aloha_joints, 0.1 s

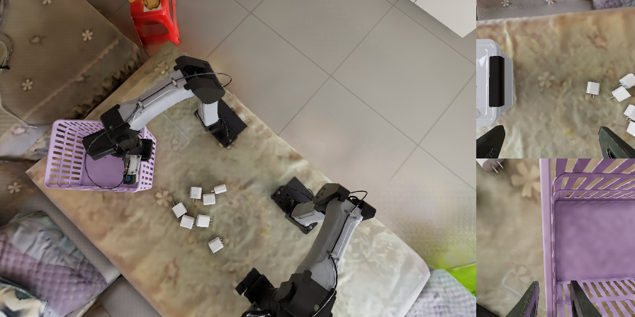R joints -14 84 72 -68 -8 -58, 282 -273 152, 20 9 -97, 71 -70 8, 33. L joints 12 77 98 -84 6 12, 277 269 300, 46 -1 -89, -3 -100 0, 92. Camera 128 47 987, -10 -11 -99, -74 67 0
[0.205, 1.347, 1.702, -1.457, 0.109, 0.216, 1.00, -0.237, 1.458, 1.255, -1.190, -0.136, -1.019, 0.36]

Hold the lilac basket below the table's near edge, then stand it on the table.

[0.205, 1.347, 1.702, -1.457, 0.109, 0.216, 1.00, -0.235, 1.440, 1.216, -1.160, -0.135, -1.018, 0.37]
